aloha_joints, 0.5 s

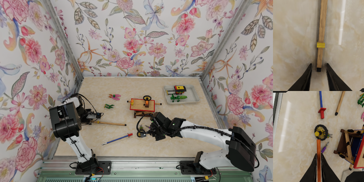R joints 55 79 48 -31 -1 -53, 183 -39 85, 25 39 -89, 91 23 35, 8. L joints 22 108 66 -54 11 114, 292 387 14, -1 -21 -98, -100 3 0, 35. Camera -137 60 876, 64 -1 -77, 0 -100 1
[0.380, 1.890, 1.157, -0.935, 0.188, 1.992, 0.38, 0.962, 1.386, 0.838, -0.548, -0.019, -0.920, 0.09]

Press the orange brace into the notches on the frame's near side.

[0.380, 1.890, 1.157, -0.935, 0.188, 1.992, 0.37, 0.978, 1.541, 0.742, 0.074, 0.226, -0.747, 0.00]
